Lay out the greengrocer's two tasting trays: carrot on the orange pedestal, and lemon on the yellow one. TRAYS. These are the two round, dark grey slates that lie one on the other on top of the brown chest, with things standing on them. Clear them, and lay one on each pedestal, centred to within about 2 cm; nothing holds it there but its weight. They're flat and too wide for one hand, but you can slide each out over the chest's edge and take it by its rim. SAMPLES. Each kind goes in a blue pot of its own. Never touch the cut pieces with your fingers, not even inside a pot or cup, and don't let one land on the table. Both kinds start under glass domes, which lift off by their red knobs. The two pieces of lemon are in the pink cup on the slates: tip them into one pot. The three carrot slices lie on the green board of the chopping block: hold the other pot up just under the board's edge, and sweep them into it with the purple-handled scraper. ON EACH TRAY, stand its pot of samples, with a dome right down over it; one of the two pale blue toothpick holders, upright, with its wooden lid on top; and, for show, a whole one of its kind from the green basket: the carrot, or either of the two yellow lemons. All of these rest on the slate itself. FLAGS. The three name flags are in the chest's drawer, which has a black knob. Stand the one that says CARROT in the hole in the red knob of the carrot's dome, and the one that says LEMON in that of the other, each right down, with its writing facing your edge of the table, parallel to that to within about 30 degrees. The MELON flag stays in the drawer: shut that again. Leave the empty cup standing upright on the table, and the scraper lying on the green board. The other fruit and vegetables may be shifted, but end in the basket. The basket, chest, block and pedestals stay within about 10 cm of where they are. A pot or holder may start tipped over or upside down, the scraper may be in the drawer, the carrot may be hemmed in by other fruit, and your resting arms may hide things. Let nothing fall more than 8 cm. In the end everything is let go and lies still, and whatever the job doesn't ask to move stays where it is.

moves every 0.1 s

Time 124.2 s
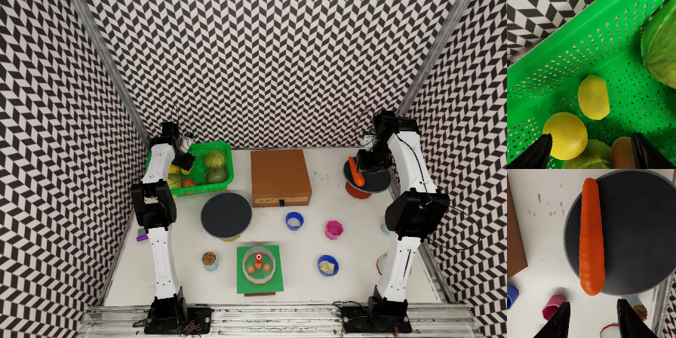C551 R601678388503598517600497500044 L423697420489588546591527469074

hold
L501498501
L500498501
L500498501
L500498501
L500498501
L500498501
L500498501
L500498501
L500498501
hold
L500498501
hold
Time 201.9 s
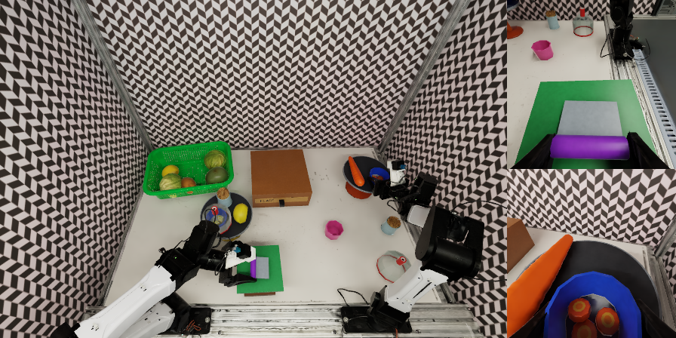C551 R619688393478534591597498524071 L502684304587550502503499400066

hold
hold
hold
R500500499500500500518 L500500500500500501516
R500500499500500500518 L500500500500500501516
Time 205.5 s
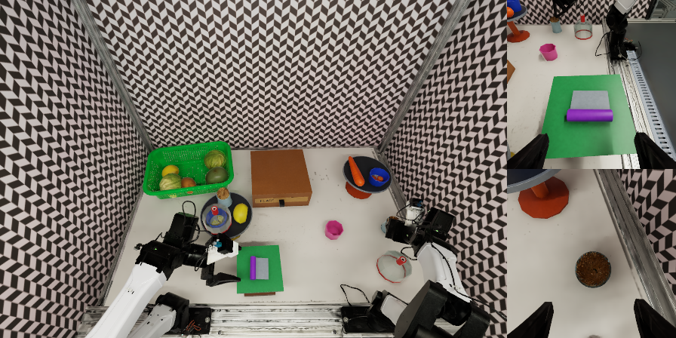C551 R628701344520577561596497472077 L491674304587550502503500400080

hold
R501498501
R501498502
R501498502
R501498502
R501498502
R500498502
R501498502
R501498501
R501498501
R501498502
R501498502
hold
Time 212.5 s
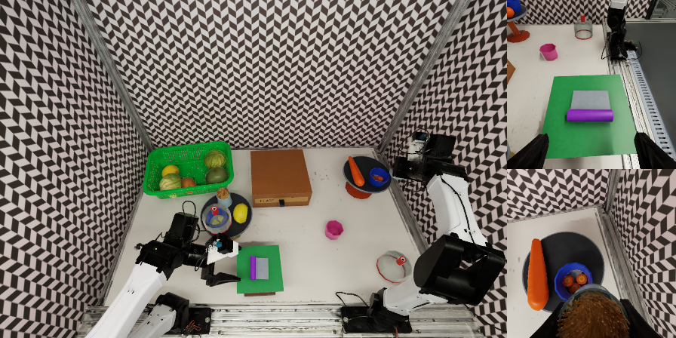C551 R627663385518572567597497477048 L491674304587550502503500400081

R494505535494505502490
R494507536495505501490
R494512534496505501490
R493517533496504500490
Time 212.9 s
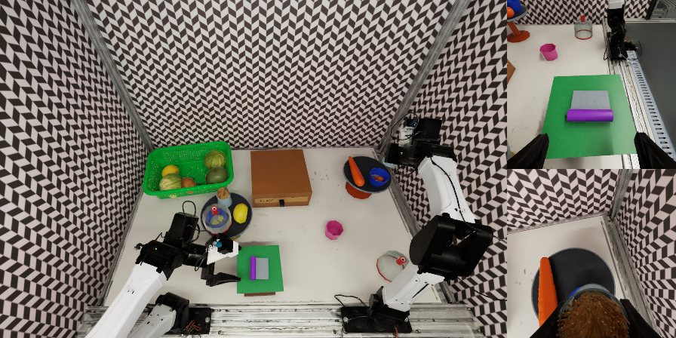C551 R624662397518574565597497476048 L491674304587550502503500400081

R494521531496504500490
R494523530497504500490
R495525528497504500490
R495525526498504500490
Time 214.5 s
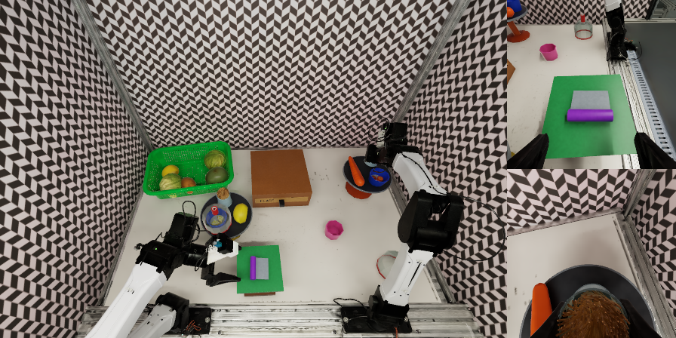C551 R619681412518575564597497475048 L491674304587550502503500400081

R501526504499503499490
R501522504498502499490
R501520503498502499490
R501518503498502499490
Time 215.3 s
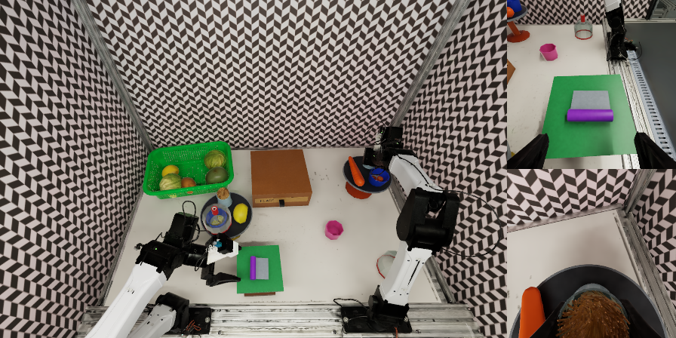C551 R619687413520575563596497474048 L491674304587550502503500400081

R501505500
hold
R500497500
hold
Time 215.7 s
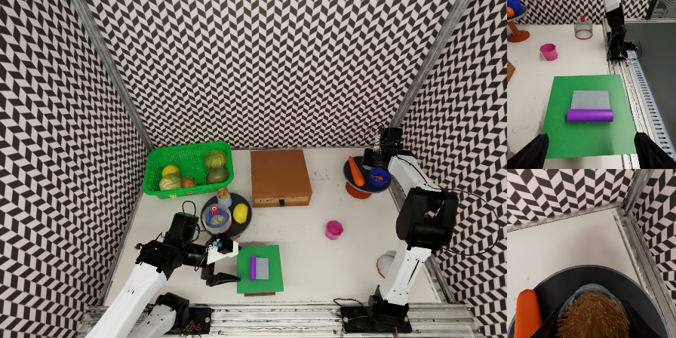C551 R619687413520575563596497473048 L491674304587550502503500400081

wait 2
R500500502
R501500506
R501500507
R501500508
R501499507500500500518
R501499505500500500518
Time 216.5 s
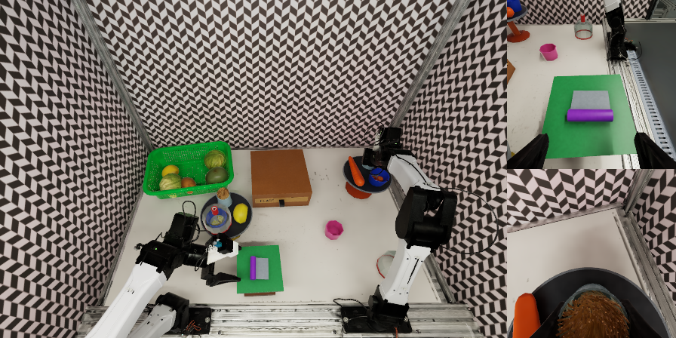C551 R619688414520575563596497473056 L491674304587550502503500400081

R501499504500500500516
R500498504
R500498504
R500499502
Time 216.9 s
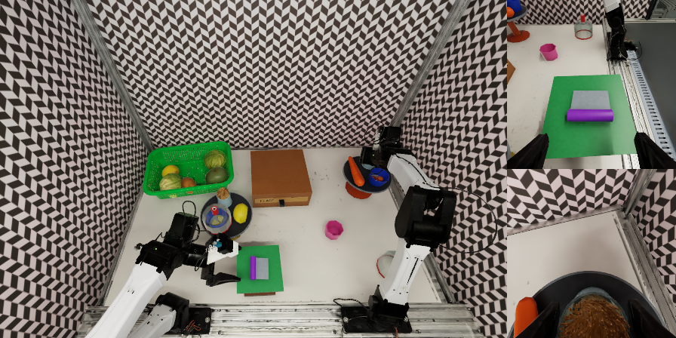C551 R619687415520575563596497473064 L491674304587550502503500400081

R497487491
R495475481
R493463469
R493448459
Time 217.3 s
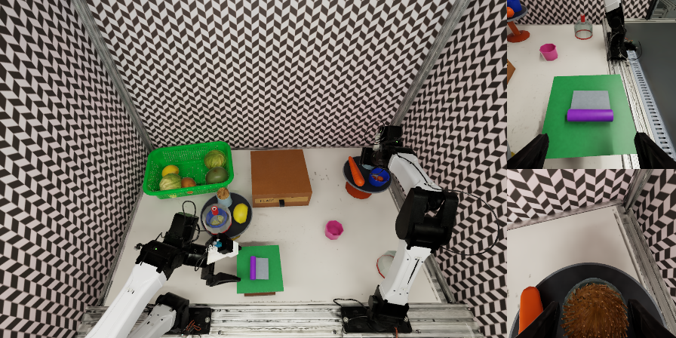C551 R618684411520576561596497473064 L491674304587550502503500400081

R497452444501499500500
R501468432
R505490422494495501500
R509502419491491501500
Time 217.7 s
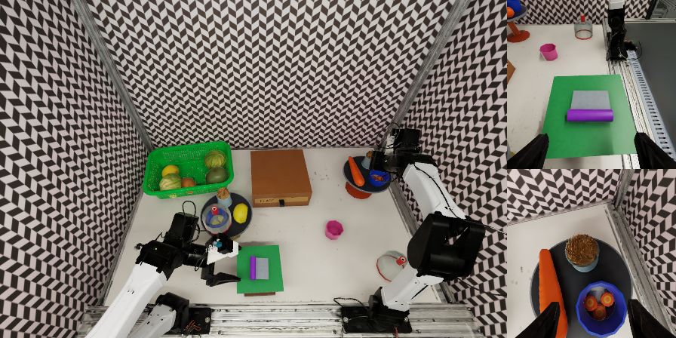C551 R619673392520576562596496473064 L491674304587550502503500400081

R508506418490487501488
R503506418490485501488
R497509417491483502493
R494511417491483502500
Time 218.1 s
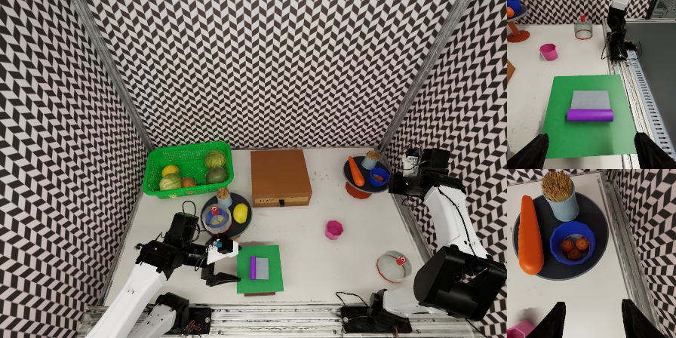C551 R624674368516581557598494480053 L491674304587550502503500400081

R491517416491483503500
R488519417491483503500
R485521418492484503500
R482522419493485504500
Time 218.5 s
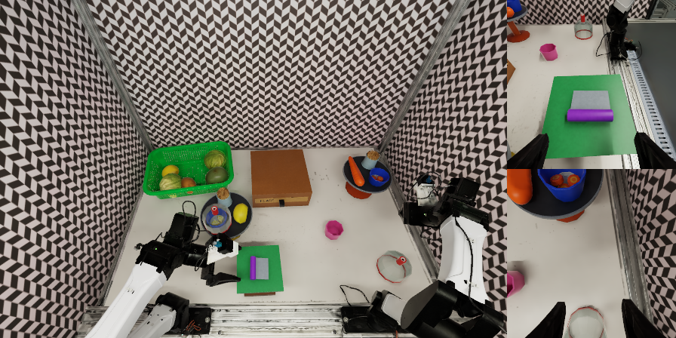C551 R626678342512585551599493488053 L491674304587550502503500400081

R479524420496487504500
R476525421497488504500
R473525428498489504500
R471523436499488505500
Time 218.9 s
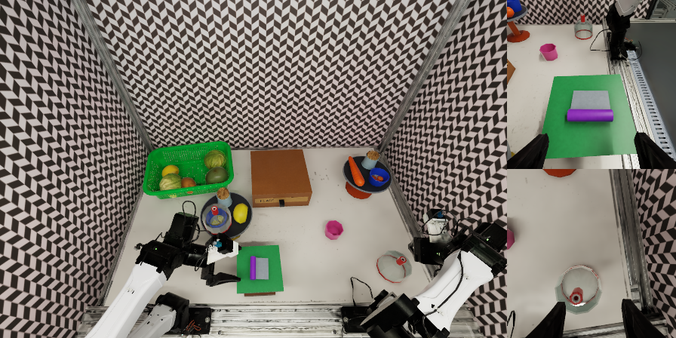C551 R626684317513587548599492488053 L491674304587550502503500400081

R472517461501487505500
R473511483502487505500
R474505500503486505500
R479503502504491505500
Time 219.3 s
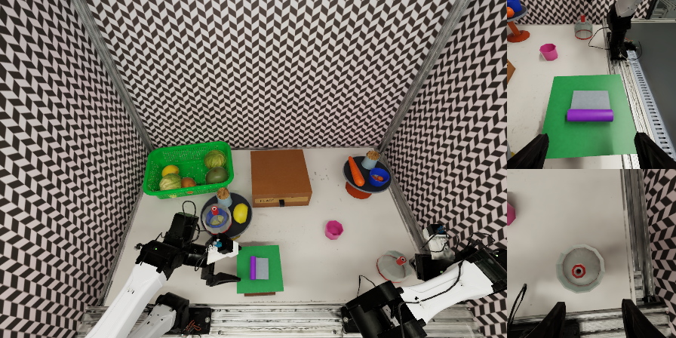C551 R624687309510588547600492494053 L491674304587550502503500400081

R482503502503494505500
R484503502503496505500
R487503501503497504500
R491502500502499503500
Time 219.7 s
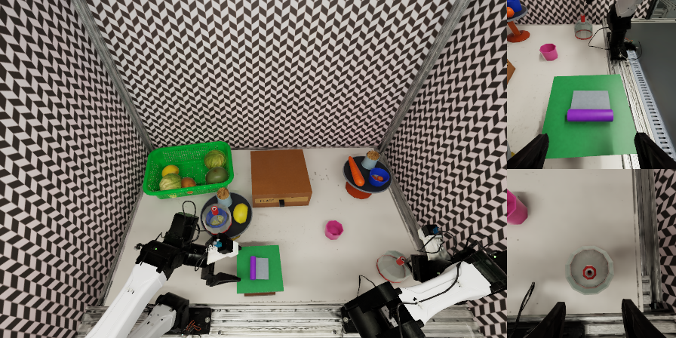C551 R620687310505587549600495499053 L491674304587550502503500400081

R495501500
hold
hold
hold
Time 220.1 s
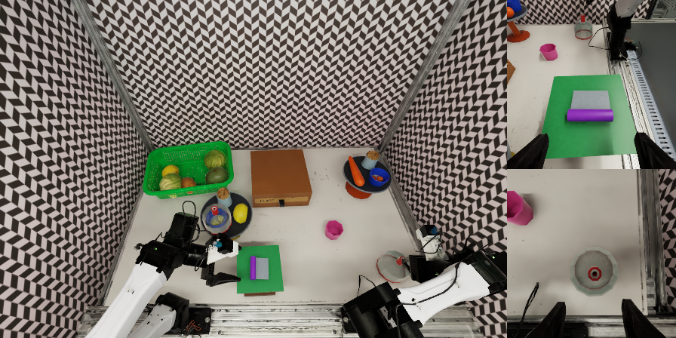C551 R619687310503586550600496500053 L491674304587550502503500400081

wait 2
R502506502
R502512504
R503516506
R505517508
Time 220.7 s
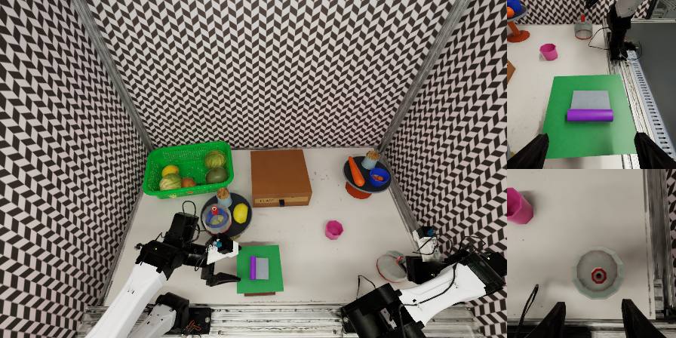C551 R618691310501587550600499500053 L491674304587550502503500400081

R507516509
R508516509500501497500
R509515509500502496500
R510516508499502496500
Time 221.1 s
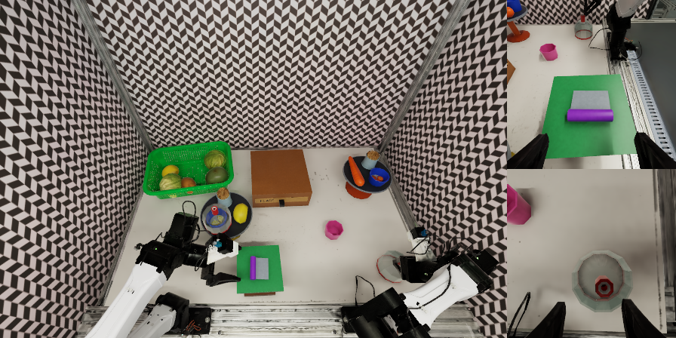C551 R617697313499586550600501501053 L491674304587550502503500400081

R511516509499502496500
R511515510499502496500
R511515511499502496500
R511516511499502496500
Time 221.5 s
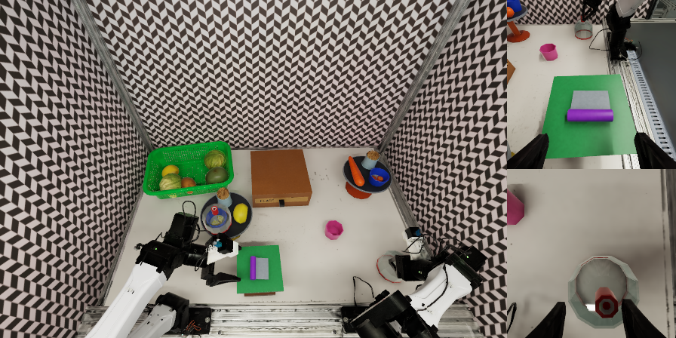C551 R617703315499587550600501501053 L491674304587550502503500400081

R511510508499503496490
R511505505500503495490
R511500503500503495495
R509500502500502496500
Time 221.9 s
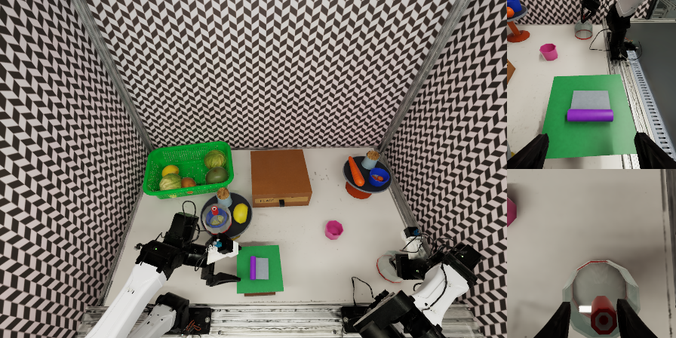C551 R618705317500586550600500500044 L491674304587550502503500400081

R507500501499501497500
R507500501499501497500
R505500501499501497488
R504500501499501498488
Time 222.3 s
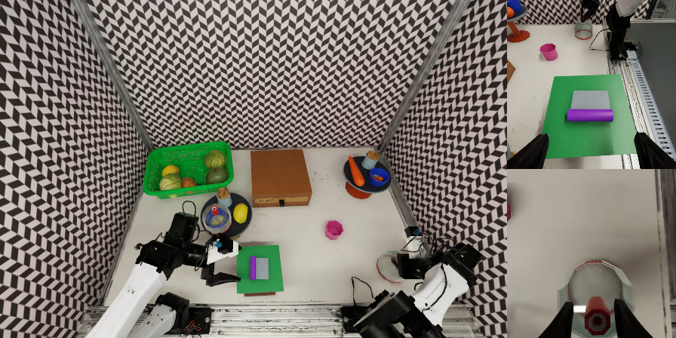C551 R619705317503587550600497499035 L491674304587550502503500400081

R502500500499500499493
hold
hold
hold
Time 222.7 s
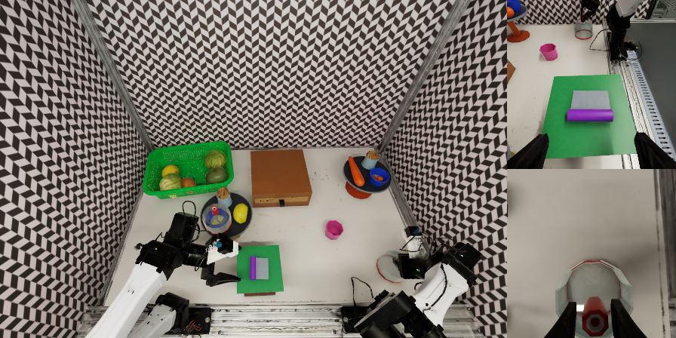C551 R620705317503587549600497499032 L491674304587550502503500400081

R500499500501500500469
R500499500501500500469
R500499500501500500481
R499499501501499500481
R499499501501499500481
R499492501
R499485501
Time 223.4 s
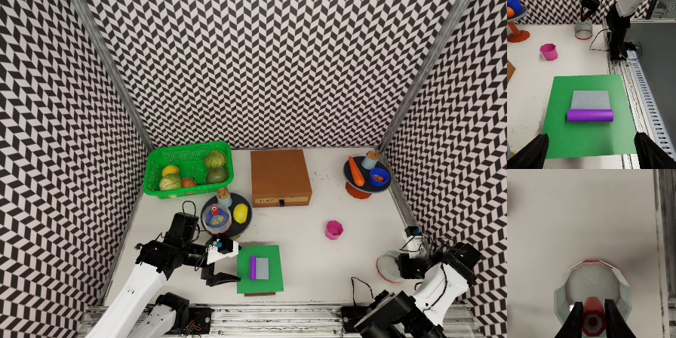C551 R619705317503587549600497499020 L491674304587550502503500400081

R499477501
R501471502
R502468503
R501469502
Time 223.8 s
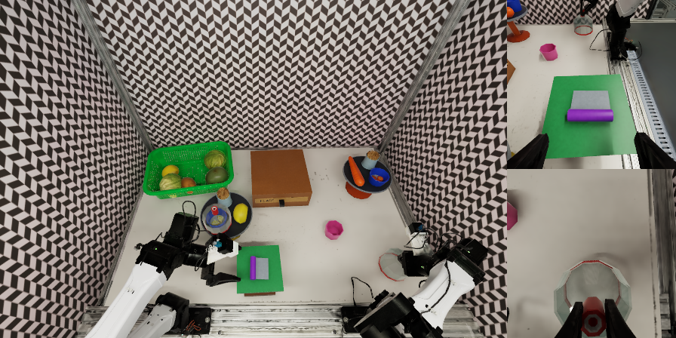C551 R620698317503587549600497499020 L491674304587550502503500400081

R499478501
R499486500
R498492500
R500493501
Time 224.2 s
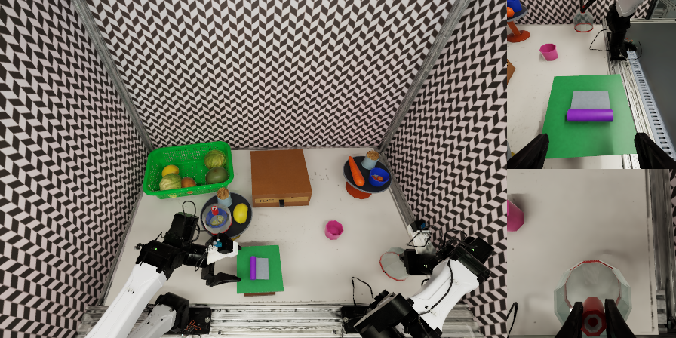C551 R619695316502588548600498499020 L491674304587550502503500400081

R501492503
R502492503
R502492503
R502494503
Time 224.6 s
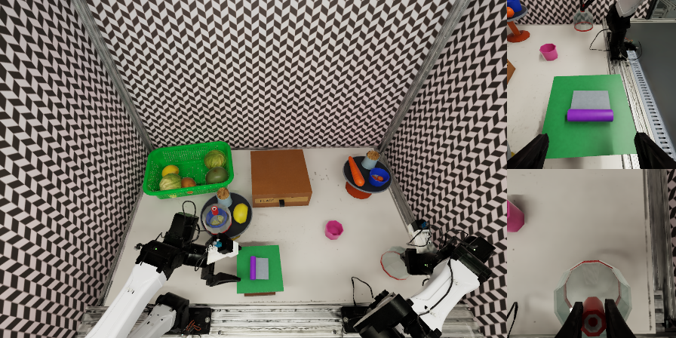C551 R619694316503587549600497499020 L491674304587550502503500400081

R500497502
hold
hold
hold
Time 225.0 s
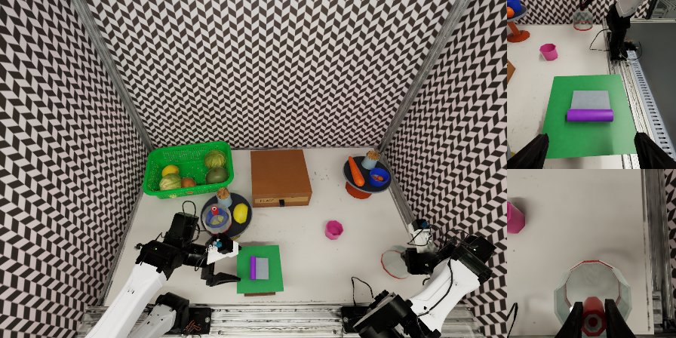C551 R619693317503587550600496500020 L491674304587550502503500400081

hold
hold
R504488516
R507477533
R510462552
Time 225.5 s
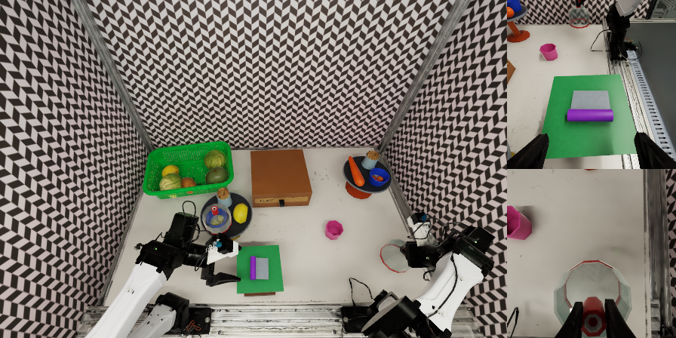C551 R619689323500586550600498504020 L491674304587550502503500400081

R514456561499505499490
R515453564499508499490
R514454565499509499490
R511458566499509499490
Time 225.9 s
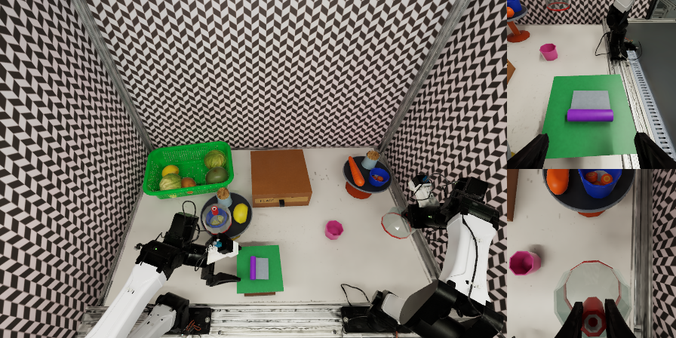C551 R621672345499585552600497506020 L491674304587550502503500400081

R507462565498509499490
R503470565497509499490
R502476564496508499490
R502487565496508499490
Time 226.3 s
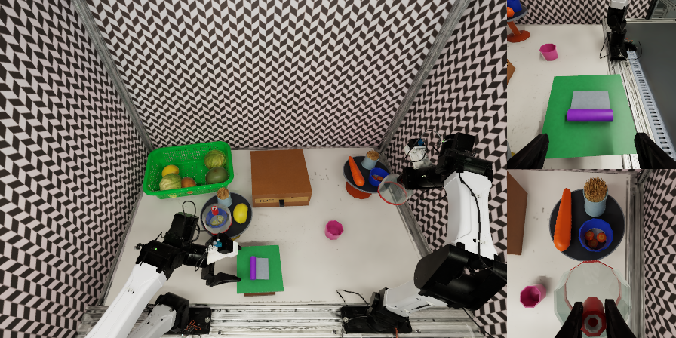C551 R620659369499585553600498505020 L491674304587550502503500400081

R502496566496508499490
R502509564496507499490
R501517561497507498490
R503517539497506498490
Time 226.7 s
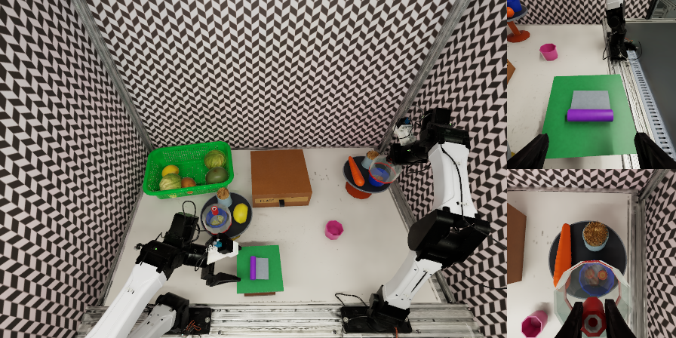C551 R618661390499586551600499504020 L491674304587550502503500400081

R505511519498506497490
R507503506499506497490
R507498503500505496490
R507498504501504496490
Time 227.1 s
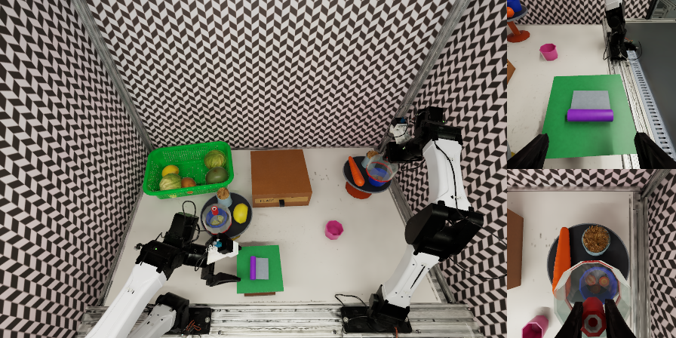C551 R618662392500587549600499502020 L491674304587550502503500400081

R507500504501504497490
R505501504500503497490
R503501504
R502500504
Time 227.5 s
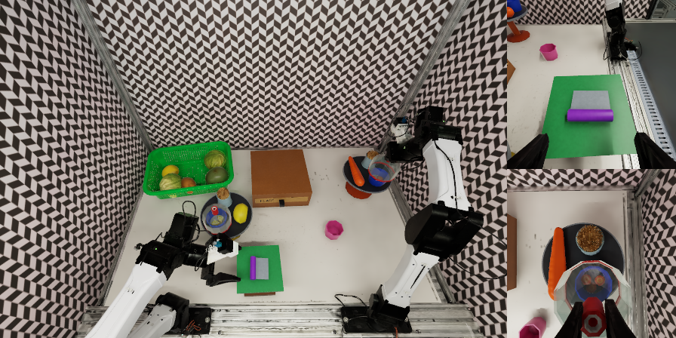C551 R619662392503587549600497499020 L491674304587550502503500400081

R501501504
R501501504
R500500503
hold
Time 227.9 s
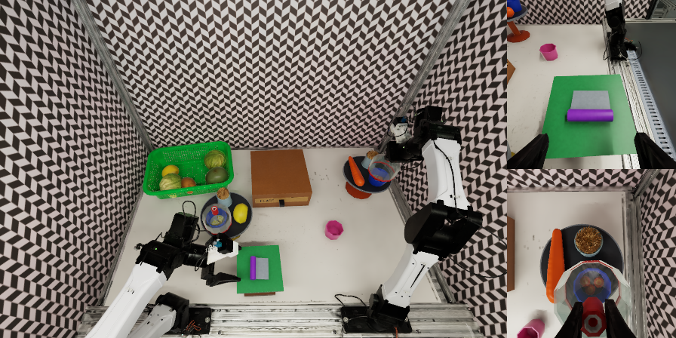C551 R620663393504587549600496499020 L491674304587550502503500400081

hold
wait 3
R499503500
R499506500
R499510500
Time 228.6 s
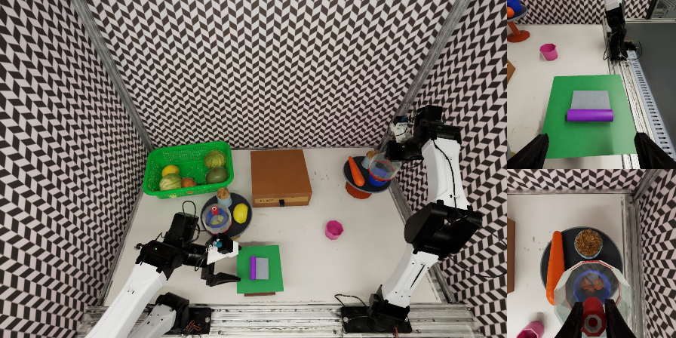C551 R620663394504587550600496499020 L491674304587550502503500400081

R499513499
R498514497
R498511497
R498509497
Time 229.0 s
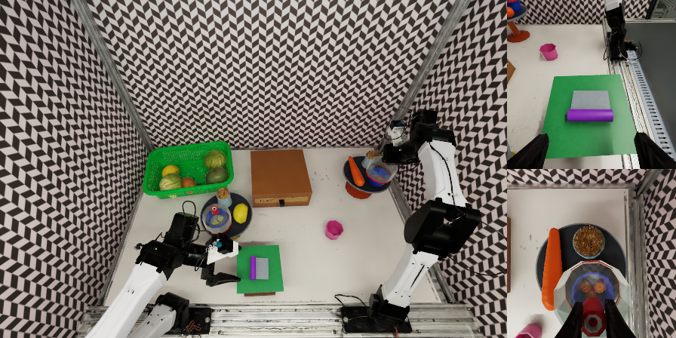C551 R620668394504588548600497499020 L491674304587550502503500400081

R498506497
R499504496
R499503496
R499502495
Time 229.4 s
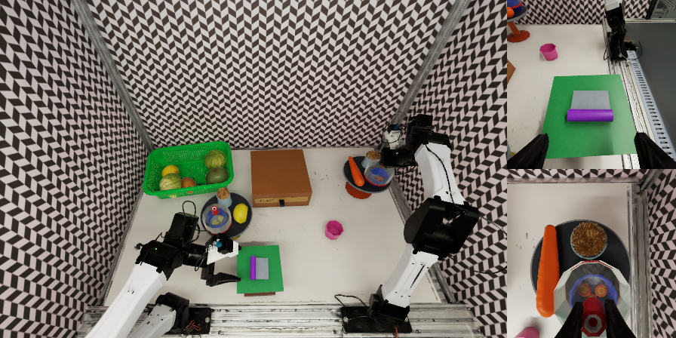C551 R619673395503588547600497499020 L491674304587550502503500400081

R499500495503500500490
R498498494504500500490
R498498494504500500490
R498497495503500500490
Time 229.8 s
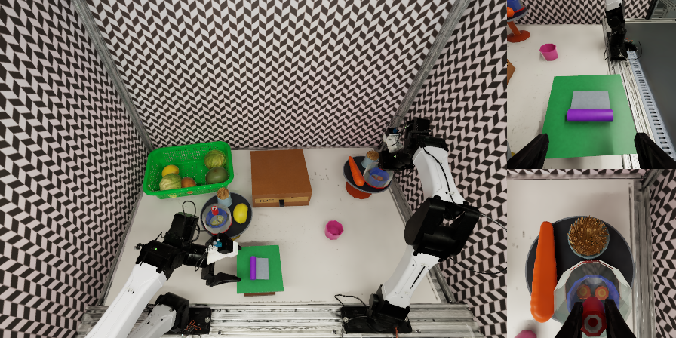C551 R620676395503588547600497499020 L491674304587550502503500400081

R499497496503500500490
R498498495
R498501494
R498500493
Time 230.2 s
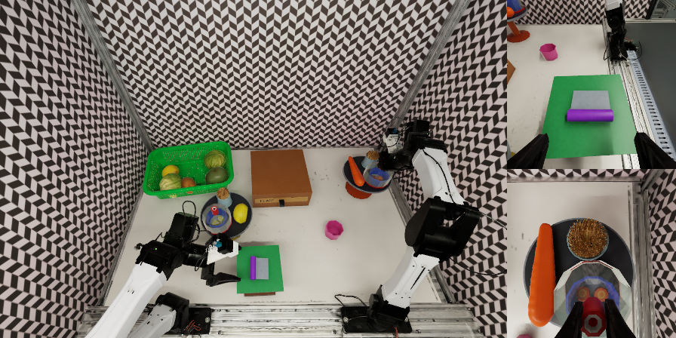C551 R620677395504587549600496499020 L491674304587550502503500400081

R498500493
R498500493
R498500493
R498500494
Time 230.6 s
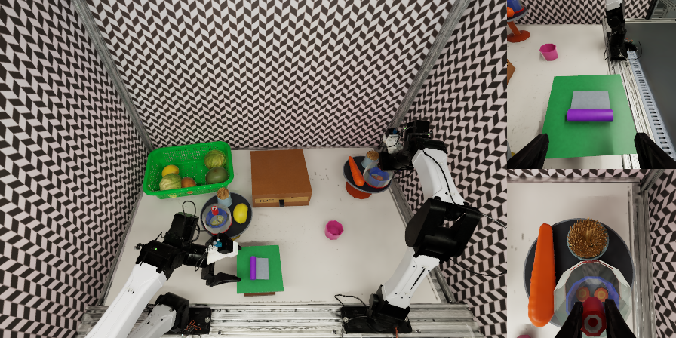C551 R620677395504587550600496499020 L491674304587550502503500400081

R498500494
R498500494
R498500494
R498500495
